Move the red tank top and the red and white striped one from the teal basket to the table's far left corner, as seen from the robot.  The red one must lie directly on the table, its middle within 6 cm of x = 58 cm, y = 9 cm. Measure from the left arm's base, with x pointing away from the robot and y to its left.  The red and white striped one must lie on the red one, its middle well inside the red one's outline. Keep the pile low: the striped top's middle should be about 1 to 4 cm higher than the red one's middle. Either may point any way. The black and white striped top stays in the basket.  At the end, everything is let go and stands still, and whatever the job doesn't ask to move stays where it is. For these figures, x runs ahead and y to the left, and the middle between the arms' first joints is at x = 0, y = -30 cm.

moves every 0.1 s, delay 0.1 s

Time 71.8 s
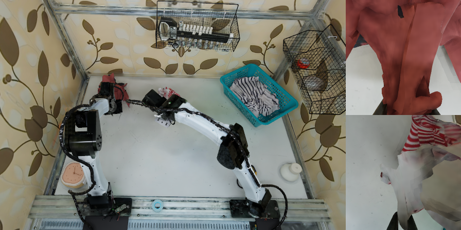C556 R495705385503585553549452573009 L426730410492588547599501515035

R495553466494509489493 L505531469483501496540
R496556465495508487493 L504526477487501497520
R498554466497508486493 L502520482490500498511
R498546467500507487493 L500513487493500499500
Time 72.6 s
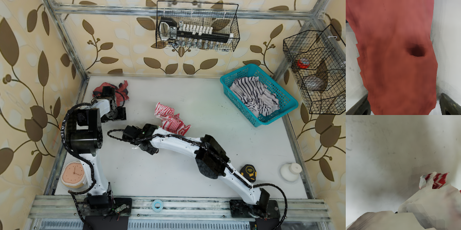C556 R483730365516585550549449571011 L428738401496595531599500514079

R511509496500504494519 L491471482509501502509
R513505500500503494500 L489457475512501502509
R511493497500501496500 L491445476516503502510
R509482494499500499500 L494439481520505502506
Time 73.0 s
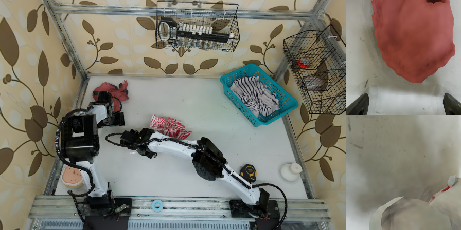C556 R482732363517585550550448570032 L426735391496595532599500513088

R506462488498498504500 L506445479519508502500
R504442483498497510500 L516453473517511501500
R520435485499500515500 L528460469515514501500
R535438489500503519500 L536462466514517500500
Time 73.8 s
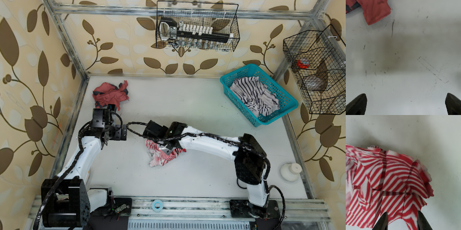C556 R503711359501588548566463565032 L440712368507583556599500488092

R574481519504518529500 L554492474506515499500
R572479518505518529500 L555496477505514499500
R572479518505517529500 L556498481505512499500
R572482517504516527500 L555497484505510498500
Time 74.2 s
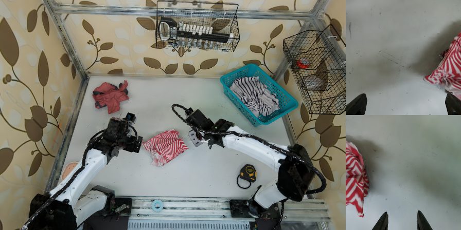C556 R532706365491585552587482545032 L459712357521581554593500464092

R544488510503508519500 L556496487506509497500
R515494503502500511500 L557496490507508496500
R492500498500494505500 L537494498507503496500
R492504496499495502500 L519490506507498495500
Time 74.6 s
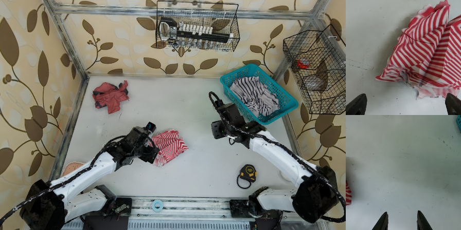C556 R549701370484580558595498531032 L477715349530582549585500447092

R496504496500497501500 L504487512507495495500
R498504497 L503487511507495496500
R499504497 L503488509506496496500
R499500498 L503489509506496496500
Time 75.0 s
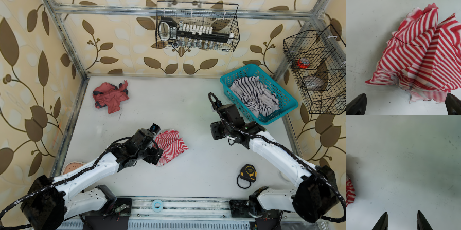C556 R548702369481580556594499533032 L480715349530581550585500448092

R499498500 L502490507505497497500
R500497500 L502492505504499497500
R500498500 L501494502
L501497500
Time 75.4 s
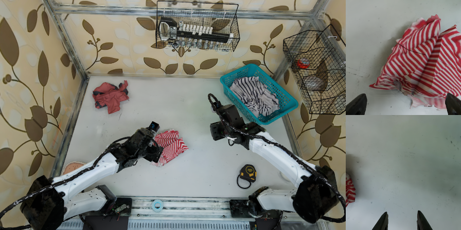C556 R547702369480580557594499534032 L480713351531578554587500450092

hold
hold
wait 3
L500502500495494500500
L500504501491489499500
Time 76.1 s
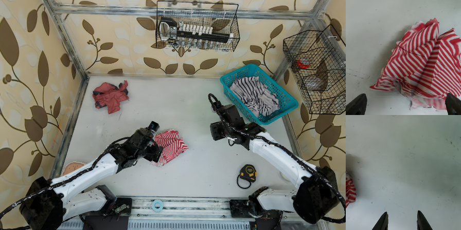C556 R547702369480580557594499534032 L480712351532577555587500451092

L500507503484478498500
L502506504479470497500
L502506504476464496500
L499509502474461495500
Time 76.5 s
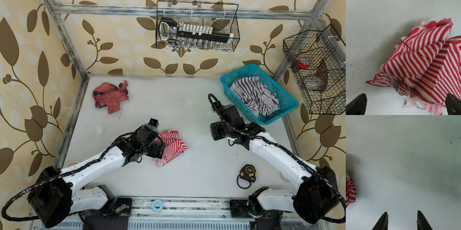C556 R547702369480580557594499534032 L482714353523584548595492469092

L496512499473459496500
L495513496471459496500
L495513495470458496500
L495513494469458496500
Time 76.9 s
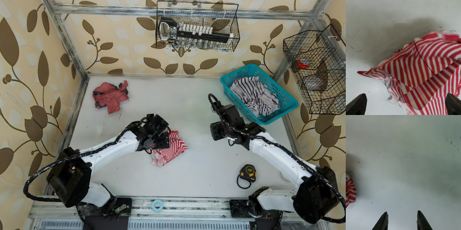C556 R547702369480580557594499534032 L484717355512593534598484509092

L496515492470461496500
L496516490471464497500
L496521487478475498500
L496525486485485500500
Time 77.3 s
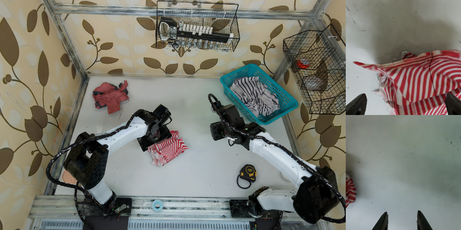C556 R547702369480580557594499534032 L484721358508599515587486547092

L496528487490492501500
L495533489492496501500
L496535492494497501500
L497535494495498501500
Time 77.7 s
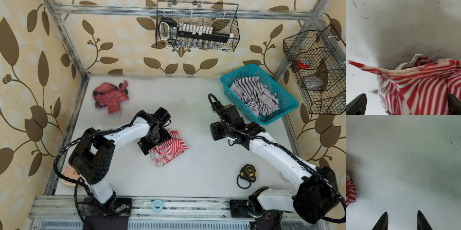C556 R547702369480580557594499534032 L484728356508599509582488556092

L497525495496498501477
L495522493494499503477
L491522490493499505460
L487522487492498507460
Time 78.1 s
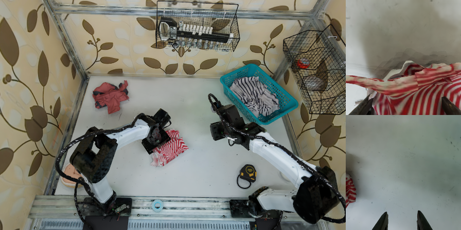C556 R547702369480580557594499534032 L487730358513598512581482555069

L486522487492498507460
L488523484490499506460
L489527486490499506469
L490527486490500506477
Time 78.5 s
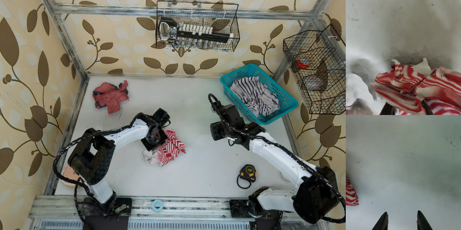C556 R547702369480580557594499534032 L486728358513598513581482556020

L488530483489500507484
L488529483489500507484
L487520483491500509484
L487510484492500511490
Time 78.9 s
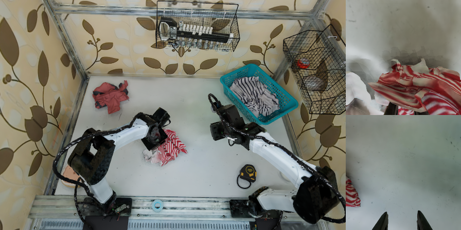C556 R547702369480580557594499534032 L486728359513598514580481556017

L485491486495500515490
L483473490498501519490
L482458490500501521488
L481448494503500521489
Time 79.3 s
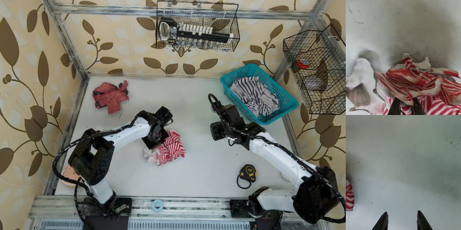C556 R547702369480580557594499534032 L486723358506599515582486556011

L479441497506500521490
L476437499509500521490
L473432501513501521490
L471429503516502521490
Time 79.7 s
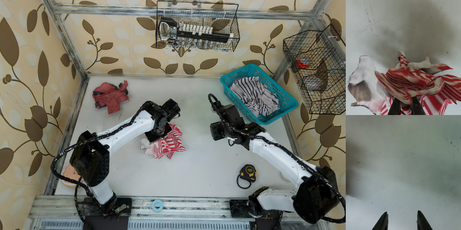C556 R547702369480580557594499534033 L485706361492596525584493553011

L470426506519502521490
L469424509520503521490
L465431516519503521490
L460438522518503520490
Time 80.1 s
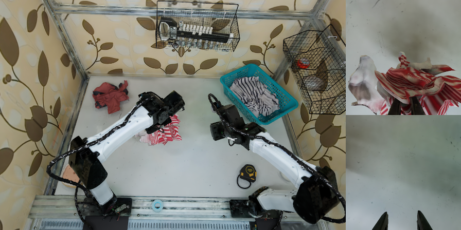C556 R547702369480580557594499534033 L482685365482588544587493550011

L454450531516503519490
L449458538514503517490
L448461545514503515490
L453461549514504513490
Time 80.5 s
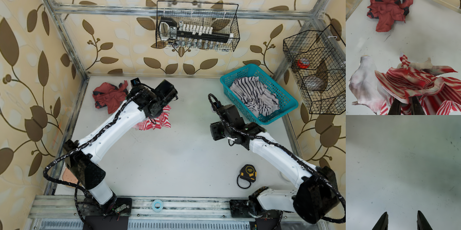C556 R547702369480580557594499534033 L470673374471578556588498548011

L470469534511505510490
L485477520508505508490
L495482508505504506490
L497485503504502504490
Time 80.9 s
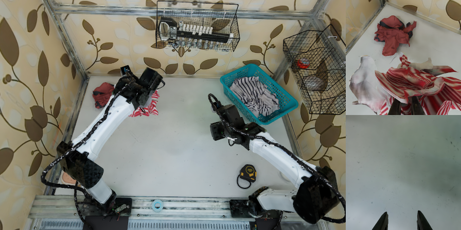C556 R547702369480580557594499534033 L461668385468571563589500546011

L496487500504501503490
L496487500504500503490
L496488500504500502490
L498491500
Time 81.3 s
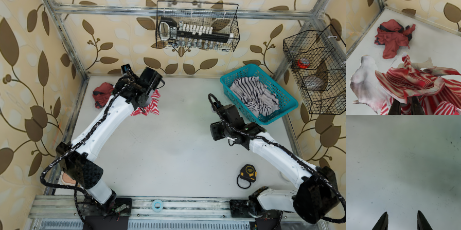C556 R547702369480580557594499534033 L460667385467569564590502544011

L499495500
L501497500
hold
hold
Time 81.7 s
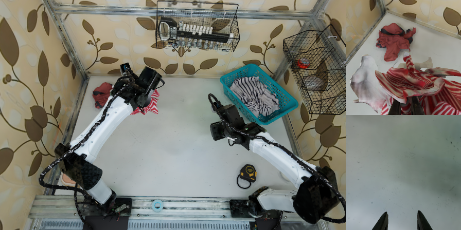C556 R547702369480580557594499534033 L460665385466567566590502544010

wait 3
L503512497495499497490
L506524493490499494490
L513546487481499490490
L518568481473499486490
L522585477466499484490
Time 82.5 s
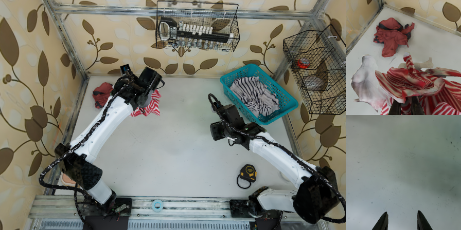C556 R547702369480580557594499534033 L462668384470572563590499544010

L524597473462499484490
L522597471462498483490
L521592471463497482490
L518585476468498481490
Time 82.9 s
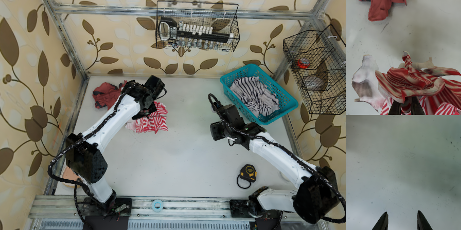C556 R547702369480580557594499534033 L468691377481591537590501544010

L516581482472498481490
L512577486477499481490
L510574490480500481490
L508566494485501484490
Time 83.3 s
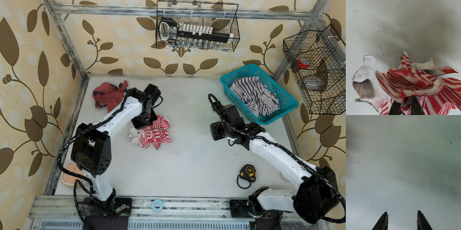C556 R547702369480580557594499534033 L470712374495599515588497548010

L507559496488502487490
L509558496490503490490
L511562497491503492490
L508547495492502494537
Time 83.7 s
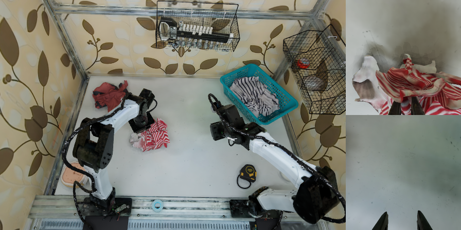C556 R547702369480580557594499534033 L469725376503599510587493548010

L505532490492501496537
L504531488491501497526
L500527484490501498500
L497526481489500500500
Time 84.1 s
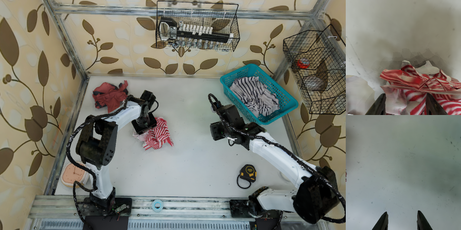C556 R547702369480580557594499534033 L472728378508599513588487547046

L496526480489500500500
L496524481489500501500
L496523482490500501533
L496522482490500501533
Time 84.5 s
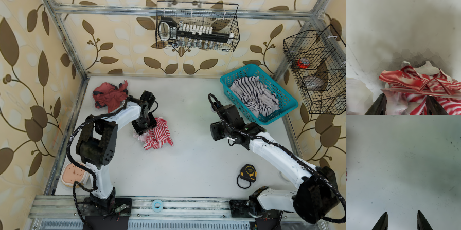C556 R547702369480580557594499534033 L472729378509599512588487546054

L496521483490500501517
L497518483491500501500
L497517483491500501500
L497517483491500501500
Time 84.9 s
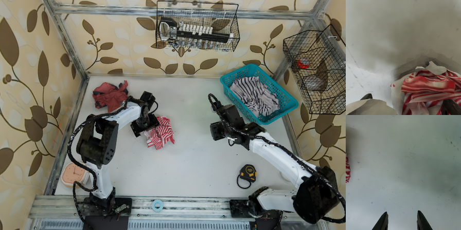C556 R547702369480580557594499534033 L472730378509599512587487547078

L497517483491500501515
L497517483491500501515
L498516483491500501508
L498514484492501501500
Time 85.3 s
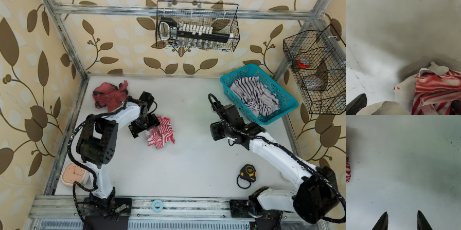C556 R547702369480580557594499534033 L471731378509599511587487547092

L498514485492501502500
L498514485492500502500
L498506484492500502500
L499497483492500502500
L500480481492500502500
L501464480492500501500
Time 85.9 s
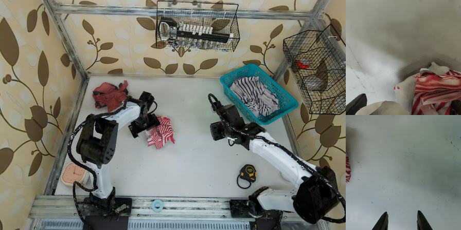C556 R547702369480580557594499534033 L471730378509599510587488547092

L503451480494501501500
L504440484497500500500
L504448489
L502461491
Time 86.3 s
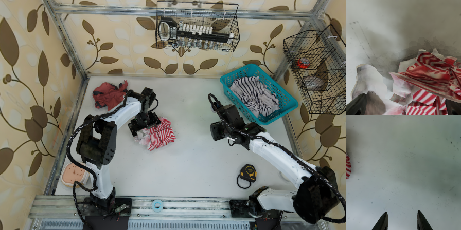C556 R547702369480580557594499534033 L472722374506600503588493547092

L500476491
L500483492
L501483496
L502483499502499498500
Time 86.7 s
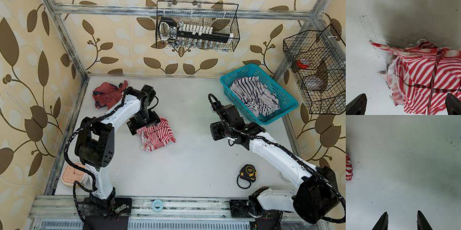C556 R547702369480580557594499534033 L472718372506600501588494547092

L503486501503500498500
L502492502
hold
hold
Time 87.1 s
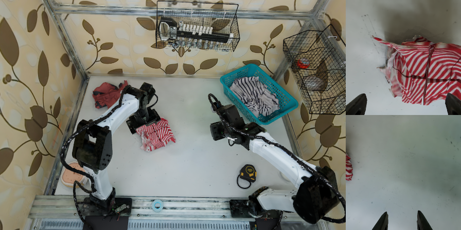C556 R547702369480580557594499534033 L472713372507600504588492547092

L500502501
L500502501
L500502501
L500502501
L500502501
L500502501
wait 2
L507505505499500501500
L513508509498500503500
L525513517497500505500
L531518521495499508500
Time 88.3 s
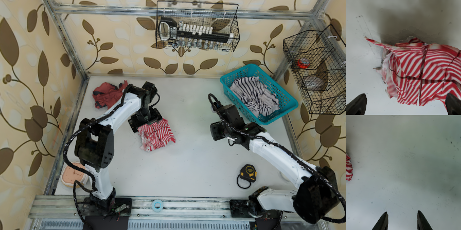C556 R547702369480580557594499534033 L475714374507600504588492547092

L532521522494498510500
L530522520493498512500
L519523512494497511500
L510524506494497510500
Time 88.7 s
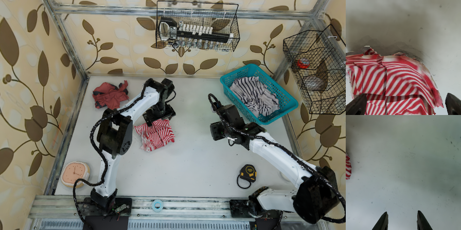C556 R547702369480580557594499534033 L489719384502600501589498545092

L498527497495497509500
L493528497496497507500
L492530497498498505500
L493534497498499505500
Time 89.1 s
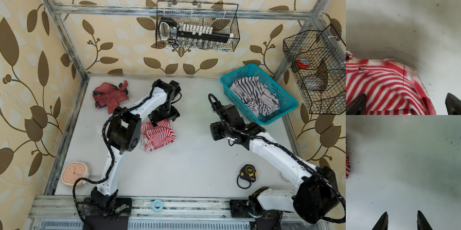C556 R547702369480580557594499534033 L492725385498600498588503547092

L493529496498499505477
L493523496497499504477
L496522496497499503488
L500521498
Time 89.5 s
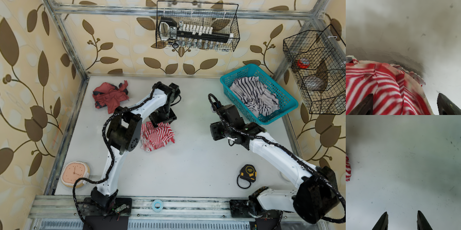C556 R547702369480580557594499534033 L490728384494600498588507547073

L500521498
L500521498
L501522498498499500460
L501522498498499500460
L500526496496499501460
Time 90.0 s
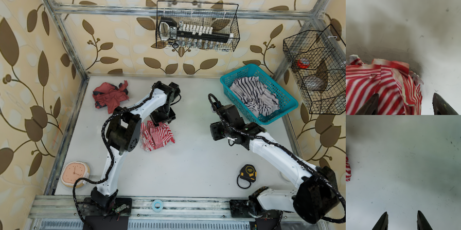C556 R547702369480580557594499534033 L490725386495600501588504547049

L498536492493500503464
L499536491492500502469
L500535491492500502470
L500535491492500501470
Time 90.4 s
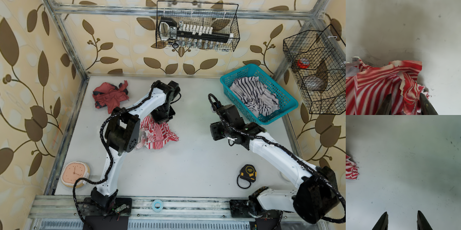C556 R547702369480580557594499534033 L490724386494600503588504548030

L500535491492500501490
L500535491492500501490
L500535491492500501490
L500535491492500501490
L500535491492500501490
L500534491492500501490
L500535490492500501490
L500535491492500501490
L500535490492500501490
L500535490492500501490
L500535490492500501490
L500535490492500501490
L500535490492500501490
L501535490492500501490
L500500500500500500490
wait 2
L502503500
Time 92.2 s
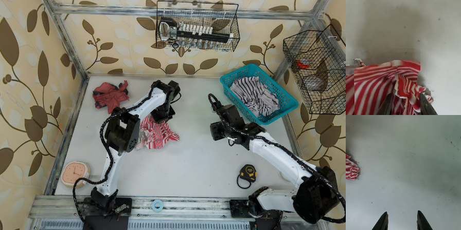C556 R547702369480580557594499534033 L489724387493600504588504548029

L503503500
L503503499
L503503500
L502503499
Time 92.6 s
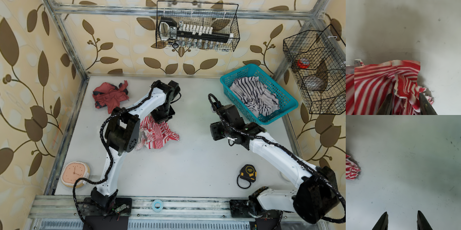C556 R547702369480580557594499534033 L489724387493600504588504548029

L504513494497500499490
L505523489494500500490
L504503490499500501490
L504482490504500502490
L503463491508500504490
L503445494512500504490
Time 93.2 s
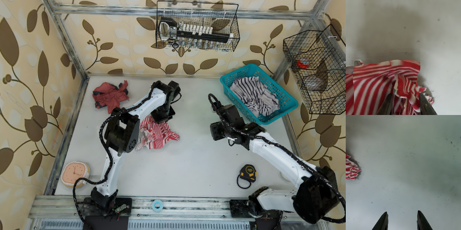C556 R547702369480580557594499534033 L490723386493600506588504547028

L497429497517499506474
L488417502522498508475
L477410504526497513475
L469408503528497517490
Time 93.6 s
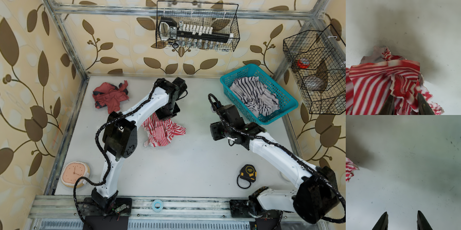C556 R547702369480580557594499534033 L494708385493598518589498546025

L462412504528497520490
L457415504528496521490
L446423510527496520490
L438429516527496519490
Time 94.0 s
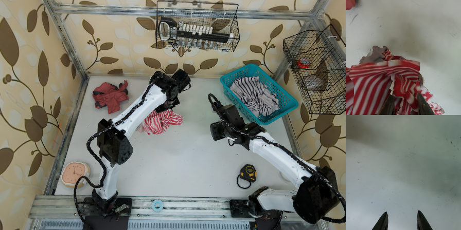C556 R547702369480580557594499534033 L490687387483590541589496545025

L431435520526496519490
L426439525525496519490
L444454521520497516490
L465465514515498512490
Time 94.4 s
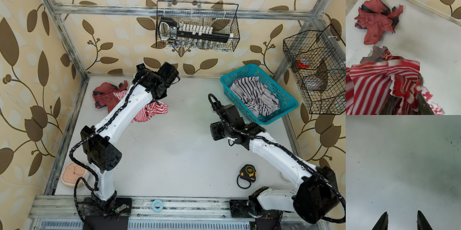C556 R547702369480580557594499534033 L474673391472578556589498546025

L482475508510499509490
L488480504508499507490
L487481502507498507490
L486481502507498506490
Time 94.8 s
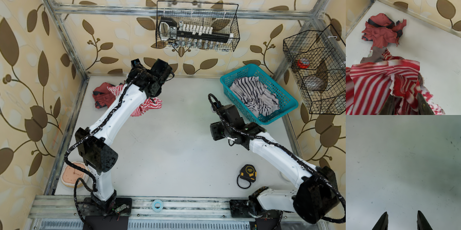C556 R547702369480580557594499534033 L470670394470574560589499546025

L487483501506497506490
L489485500506497504490
L492489499504498503490
L495494500502499501490
